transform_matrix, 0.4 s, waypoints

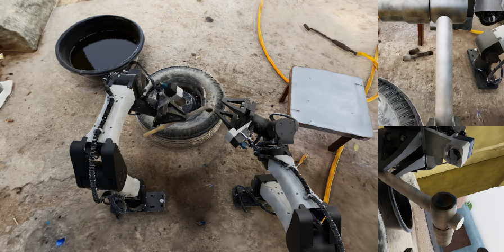R 210 -76 316, 42 88 21, 9 -28 96, 49. L 210 46 274, -13 -92 -37, -99 9 12, 13. Camera -181 39 879, 50 -2 -86, -5 -100 -1
right matrix: -0.902 0.094 0.422 0.210 0.383 -0.278 0.881 -0.076 0.200 0.956 0.215 0.316; gripper: 0.049
left matrix: 0.075 -0.989 -0.129 0.210 -0.386 0.090 -0.918 0.046 0.919 0.119 -0.375 0.274; gripper: 0.013

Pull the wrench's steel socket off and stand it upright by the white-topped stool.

right matrix: -0.886 0.100 0.453 0.232 0.411 -0.282 0.867 -0.048 0.215 0.954 0.209 0.322; gripper: 0.048
left matrix: 0.078 -0.989 -0.129 0.210 -0.386 0.090 -0.918 0.046 0.919 0.121 -0.375 0.274; gripper: 0.000
